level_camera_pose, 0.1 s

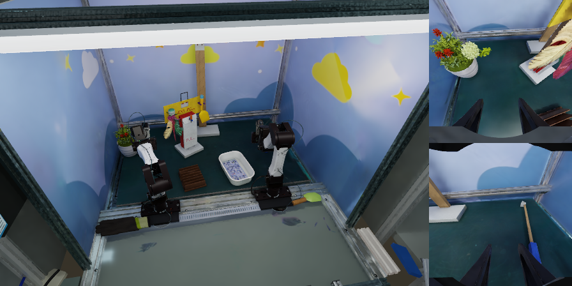R 272 932 1264, -11 33 94, 99 4 10, 46. L -369 840 1051, -6 58 82, 100 0 7, 59. Camera 1051, 0 62 78, 100 0 0
R568733566489533594599504510046 L408710513494558582600500507059

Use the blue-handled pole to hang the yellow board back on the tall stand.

R575739565494540591600501505046
